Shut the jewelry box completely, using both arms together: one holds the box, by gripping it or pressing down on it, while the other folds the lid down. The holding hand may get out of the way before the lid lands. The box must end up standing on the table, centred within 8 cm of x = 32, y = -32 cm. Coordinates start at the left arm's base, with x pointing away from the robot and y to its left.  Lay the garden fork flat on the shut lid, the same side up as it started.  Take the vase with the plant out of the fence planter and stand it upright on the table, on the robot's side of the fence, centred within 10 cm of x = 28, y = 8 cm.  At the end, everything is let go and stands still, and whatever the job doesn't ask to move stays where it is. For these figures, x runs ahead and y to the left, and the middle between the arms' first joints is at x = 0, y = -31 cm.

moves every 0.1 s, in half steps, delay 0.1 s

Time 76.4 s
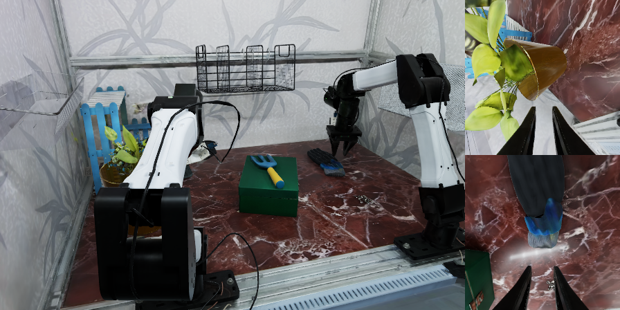C525 R596613501499599510600501499030 L458584408454571553541571442027

done
